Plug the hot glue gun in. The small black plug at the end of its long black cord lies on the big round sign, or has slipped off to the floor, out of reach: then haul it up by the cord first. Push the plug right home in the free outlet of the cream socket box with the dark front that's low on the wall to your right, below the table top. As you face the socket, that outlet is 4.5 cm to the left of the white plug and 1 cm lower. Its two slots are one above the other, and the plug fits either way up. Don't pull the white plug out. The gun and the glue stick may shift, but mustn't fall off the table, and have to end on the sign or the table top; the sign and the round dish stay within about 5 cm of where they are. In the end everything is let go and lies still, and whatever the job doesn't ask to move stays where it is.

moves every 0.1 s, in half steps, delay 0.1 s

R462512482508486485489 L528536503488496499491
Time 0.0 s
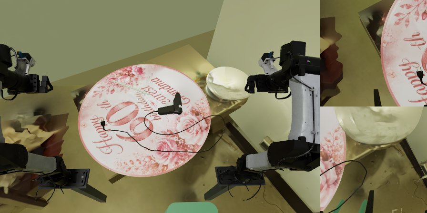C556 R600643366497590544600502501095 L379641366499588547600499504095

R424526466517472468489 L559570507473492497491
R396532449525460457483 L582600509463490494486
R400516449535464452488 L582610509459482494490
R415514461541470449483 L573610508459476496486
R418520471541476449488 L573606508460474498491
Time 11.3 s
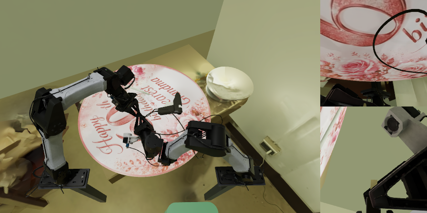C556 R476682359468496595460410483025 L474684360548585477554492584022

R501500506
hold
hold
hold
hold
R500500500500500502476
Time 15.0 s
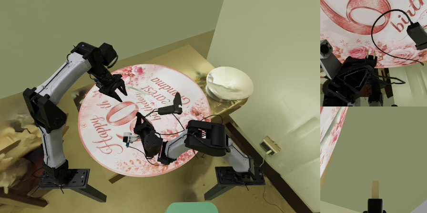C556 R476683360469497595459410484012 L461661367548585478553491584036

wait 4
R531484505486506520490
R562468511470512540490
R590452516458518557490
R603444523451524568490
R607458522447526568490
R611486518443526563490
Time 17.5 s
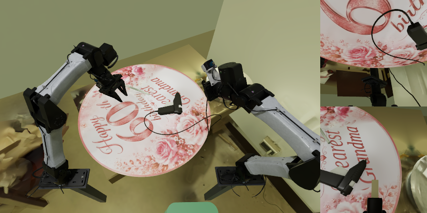C556 R550646375471562573589490545012 L461661367548585478553491584036

R621544466470546517490
R635556469471552511490
R639568468471554507490
R640568472473554507490
R640568472475552507490
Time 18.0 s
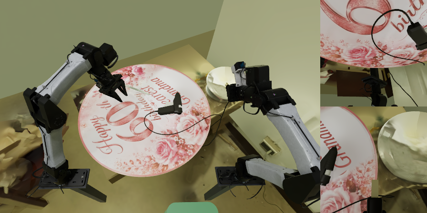C556 R578651372488570571599503513012 L461661367548585478553491584036

R638564473475552507490
R636562473477550507490
R632560475477548507490
R632568477475548507490
R633568479475548507490
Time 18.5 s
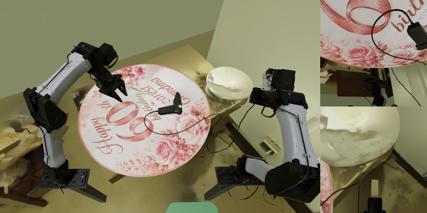C556 R610660369513577562596506471012 L461661367548585478553491584036

R633566481477548507490
R635558483478548504490
R640548488482550502490
R630552492486550498490
R618562491487550495490
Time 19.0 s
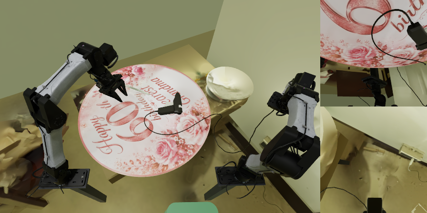C556 R638673365526587541580504440012 L461661367548585478553491584036

R587590486495540492490
R571610484501530490490
R546636481505524489490
R537648486507520487490
R533648492510518485490
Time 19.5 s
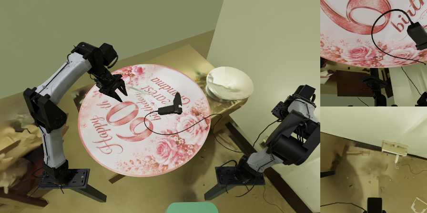C556 R651694361535588531566500425012 L461661367548585478553491584036

R536644496514518480490
R540636500518520478490
R542632501519520476490
R544630501519520476490
R544626501521520473490
